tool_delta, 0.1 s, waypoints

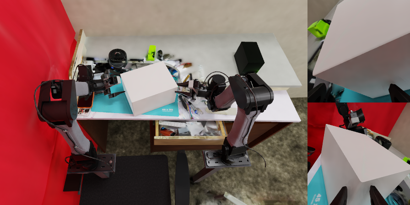R 126 738 511, -99 2 15, 14 -36 92, 34. L -163 769 564, 84 37 40, 20 48 -85, 91. Camera 861, 1 86 50, 100 -1 0

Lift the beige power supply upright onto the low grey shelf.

R505494503505503499499 L510522507494506498501
